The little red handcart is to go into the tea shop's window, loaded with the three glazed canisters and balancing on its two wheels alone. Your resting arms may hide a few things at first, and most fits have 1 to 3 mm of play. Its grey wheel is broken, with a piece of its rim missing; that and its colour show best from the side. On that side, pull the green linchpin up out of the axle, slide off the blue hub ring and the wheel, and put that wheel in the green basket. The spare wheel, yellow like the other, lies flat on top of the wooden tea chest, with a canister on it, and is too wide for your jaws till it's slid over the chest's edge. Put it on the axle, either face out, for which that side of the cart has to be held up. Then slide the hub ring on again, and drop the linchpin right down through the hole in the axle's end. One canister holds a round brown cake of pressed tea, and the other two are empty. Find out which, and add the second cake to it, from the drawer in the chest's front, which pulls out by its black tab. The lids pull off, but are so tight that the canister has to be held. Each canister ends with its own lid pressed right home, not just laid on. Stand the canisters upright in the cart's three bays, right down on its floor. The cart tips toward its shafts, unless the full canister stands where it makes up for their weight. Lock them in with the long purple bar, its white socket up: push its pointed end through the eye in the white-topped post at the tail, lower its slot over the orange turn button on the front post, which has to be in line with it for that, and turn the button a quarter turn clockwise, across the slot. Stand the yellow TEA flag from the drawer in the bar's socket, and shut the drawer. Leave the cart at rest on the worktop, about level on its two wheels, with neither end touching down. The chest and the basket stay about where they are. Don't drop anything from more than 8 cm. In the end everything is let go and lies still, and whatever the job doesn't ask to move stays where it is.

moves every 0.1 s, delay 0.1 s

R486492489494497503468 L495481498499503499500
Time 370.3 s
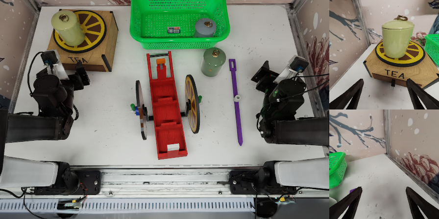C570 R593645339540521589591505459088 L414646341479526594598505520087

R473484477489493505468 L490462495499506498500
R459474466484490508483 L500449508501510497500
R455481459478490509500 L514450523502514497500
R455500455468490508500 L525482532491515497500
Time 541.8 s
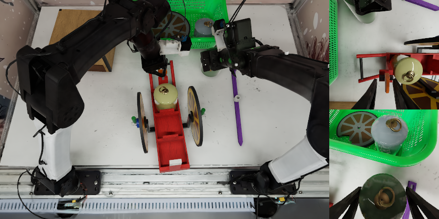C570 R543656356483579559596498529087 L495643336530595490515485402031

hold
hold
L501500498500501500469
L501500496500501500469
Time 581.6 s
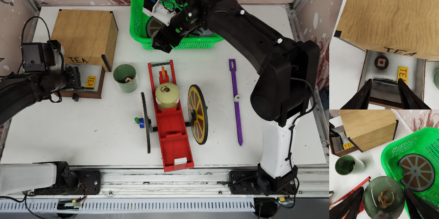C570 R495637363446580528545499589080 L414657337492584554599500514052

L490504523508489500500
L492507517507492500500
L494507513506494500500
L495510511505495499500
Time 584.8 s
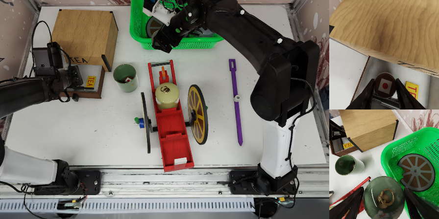C570 R495637363446580528545499589080 L411663341485580559597499526041

L546454497494512500490
L563463494491516500490
L569471490489517500490
L569474488488517500490
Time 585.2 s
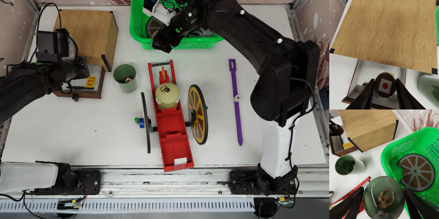C570 R495637363446580528545499589080 L426650342494582557599500511041

L566474488488516500490
L565476490488516500490
L559483488487514501490
L554487487488514501490
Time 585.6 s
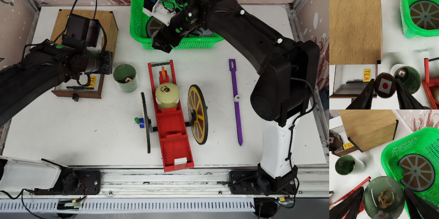C570 R495637363446580528545499589080 L447643341504586551600500493041

L534502488490509500490
L518514490493505500490
L505514492495502500490
L502508495
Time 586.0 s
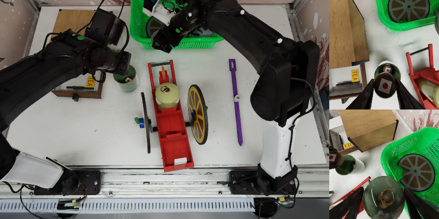C570 R495637363446580528545499589080 L461643339508590542598500481041

L502501498
L503497499
L503497499
L503497499
L503497499
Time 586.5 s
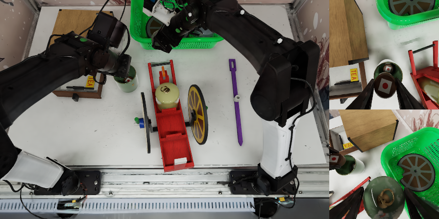C570 R495637363446580528545499589080 L461645339507591540598501481041

L502497499
L501497500
L501497500
L500497500
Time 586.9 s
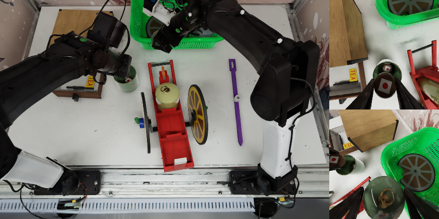C570 R495637363446580528545499589080 L461645338508591540598500481041

L500497500
L500497500
L500497500
L500497500
L499497500
L500497501
L500497501
L500497501
L500497501
L500497501
L501497501
L501498501
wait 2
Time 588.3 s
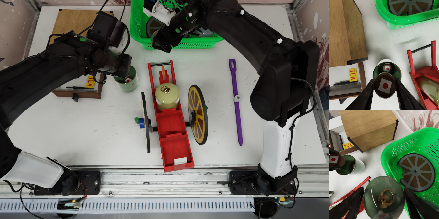C570 R495637363446580528545499589080 L461645338509591540598499481041

hold
L502501498
L505504496500501500490
L505508497
L504512497
L501515498
L500518498
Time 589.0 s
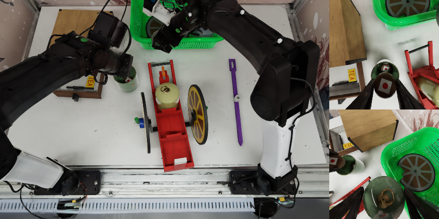C570 R495637363446580528545499589080 L462644338509591541598499480041

L500520498
L500521499
L500521499
L499519498
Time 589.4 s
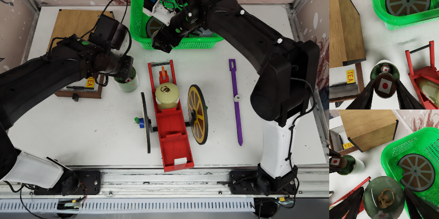C570 R495637363446580528545499589080 L462646338510590542598498480041

L499518498
L499517497
L499517497
L498518496497500502490
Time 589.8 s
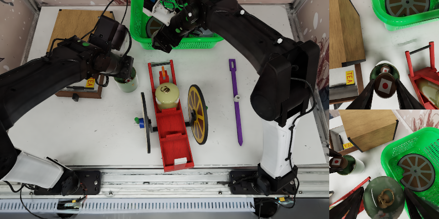C570 R495637363446580528545499589080 L463646339510590542598498480041

L498516497
L499512498
L500506500
hold
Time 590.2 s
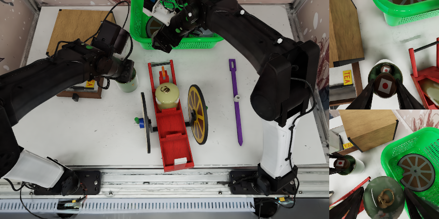C570 R495637363446580528545499589080 L462650338509591540598499480041

hold
hold
hold
hold
L499500499500500500514
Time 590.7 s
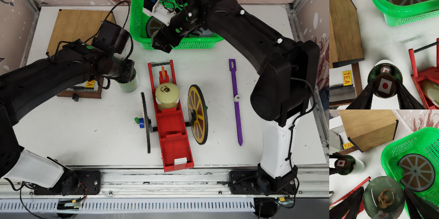C570 R495637363446580528545499589080 L462651338509591540598499480041

L500500499500500500506
hold
hold
hold
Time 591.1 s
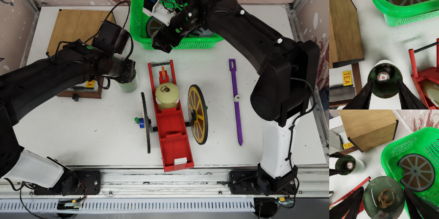C570 R495637363446580528545499589080 L462651338509591541598499480047

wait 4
L499487497
L499475496
L497464493501502499500
L496452494504503498500
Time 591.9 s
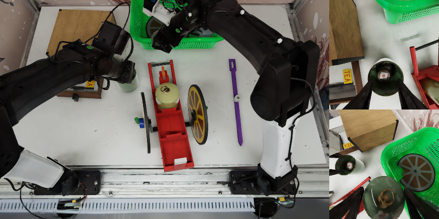C570 R495637363446580528545499589080 L462650337508592538598500480047

L484456487511513493500
L473466479516522489500
R486501484500495500490 L463481473520531487500
R472502469500490500490 L465486475524536486500
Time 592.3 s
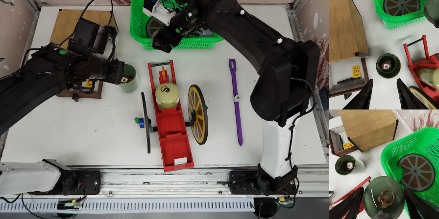C570 R495638362446580528545499589080 L455640331518587546596495472047

R457503452500486500490 L475485481528542484500
R448497442501483501490 L481483481531545484500
R449490446503483503490 L488480483531544485500
R454483453505485504490 L493479482530543486500
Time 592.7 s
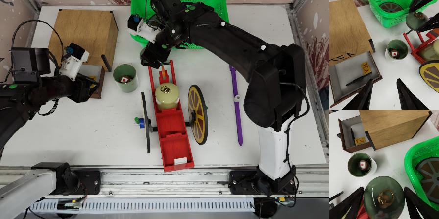C570 R483644348446582517533503594080 L438642323542574552585489448047

R462488472505489505490 L506479487525534489500
R467496484505493504490 L512483490517525492500
R472504495504496504490 L517486492511517494500
R475514503502498503490 L513490494507512495500
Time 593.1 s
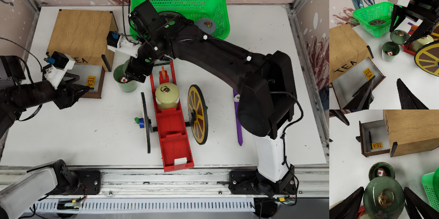C570 R471644338442581512521501598080 L434639321560560553569495427047

R482515505 L510492496504508496500
R488509505 L508494497503506496500
R492499503 L506495497502504497500
R492492503502501502490 L503496499501502498500
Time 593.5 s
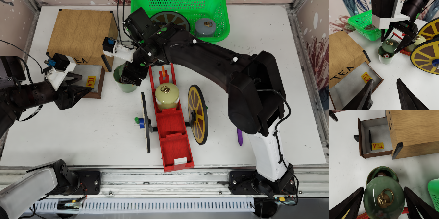C570 R468650338442581511520501598080 L437638321565556551563497423047

R493492502502501502490 L502497499
R493493502
R495495501
R497497501 L498498501
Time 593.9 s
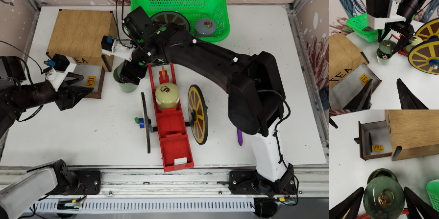C570 R466648338441580512520500598080 L438637320567555550562496421047

L498499502
L499498502
L500498502
L499498502
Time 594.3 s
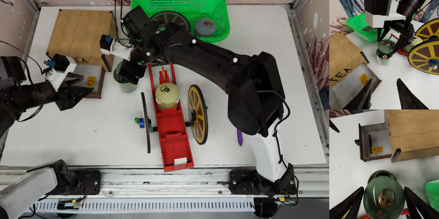C570 R466647339441579513521500598080 L438637320567555550562495421047

L498498502
L498498502
L499499501
hold
hold
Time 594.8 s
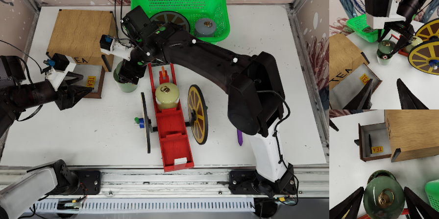C570 R466648339441580513521499598080 L438637320567555550562496421047

hold
R496502500
R491503500
R487505499
R485507498
R490506497
R495504499
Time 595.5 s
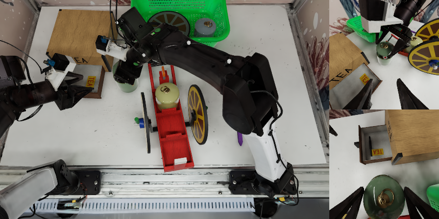C570 R462649339440579513520499598080 L438637320567555550562496421047

R500506500
R501508501
R501512501
R502516500
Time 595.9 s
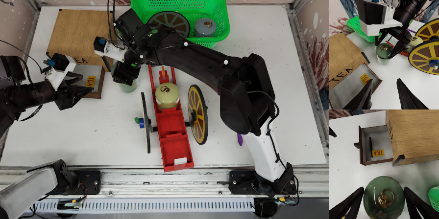C570 R461649339440579514520499598080 L437637320567555550562496422047

R503522499
R504525498
R504521498
R503516499
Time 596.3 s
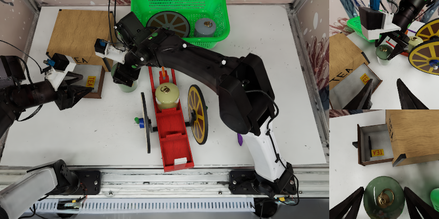C570 R461652339440579514520499598080 L437637320567555550562496422047

R503513500
R503511500
R502510499
R502509499
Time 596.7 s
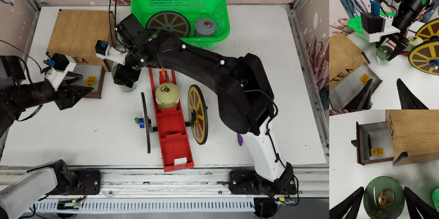C570 R461653339440579514520499598080 L437637320567555550562496422047

R503509499
R503509499
R503508498
R504508498
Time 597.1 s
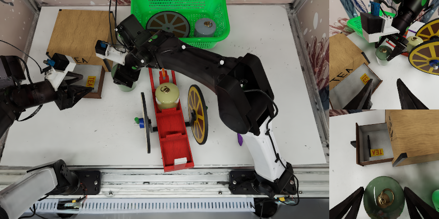C570 R460653339439578514521498598080 L437637320567555550562496422047

R504508498
R504508498
R504508497
R504507497
R504507498
R504506498
R504505498
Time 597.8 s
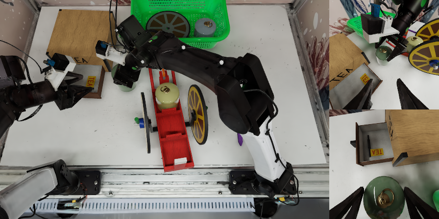C570 R460654339439578514521498598080 L437637320567555550562496422047

R503505498
R509515494496499495490
R514524490494500491490
R520534486492500488490
R524542482490500485490
R530552479487501482490
R535561474485501478490
R540570470482501475490
R545579466480501472490
R550586464478501469490
R554592460477502467490
R554592460477502467490
R553590461478502468490
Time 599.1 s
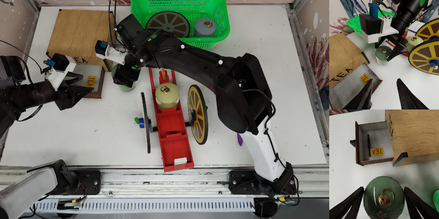C570 R460654339440579514520499598080 L437637320567555550562496422047

R554590462478502468490
R554590462478502468490
R553590461478502468490
R553590461478502468490
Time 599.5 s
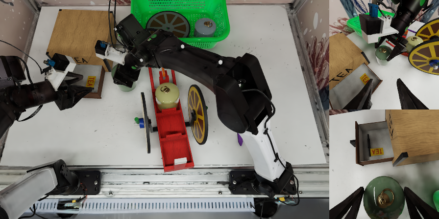C570 R460654339440579513520499598080 L437637320567555550562496422047

R553590461478502468490
R554590462478502469490
R554590462479502469490
R554590461479502469490
R553590461478502469490
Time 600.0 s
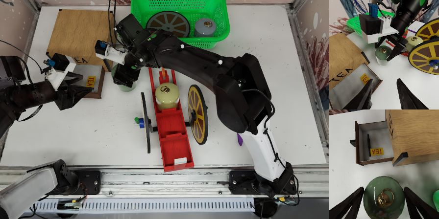C570 R460654339440579513520499598080 L437637320567555550562496422047

R553590461478502468490
R543571469483501475490
R532553476487501481490
R522535484491500488490
R512518490495500494490
R506509494497500497490
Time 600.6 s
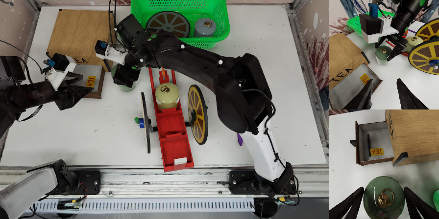C570 R460654339440579513520499598080 L437637320567555550562496422047

R500498499500500501490
hold
R502500498
R502500498499500500514
R502500498499500500509
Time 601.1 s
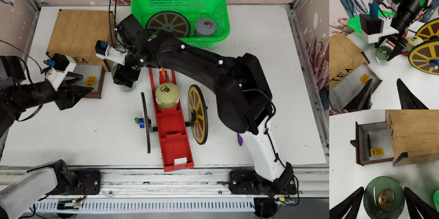C570 R460654339440579513520499598080 L437637320567555550562496422047

R502500498499500499507
R497491501
R495483504503500504500
R494481505504500505500
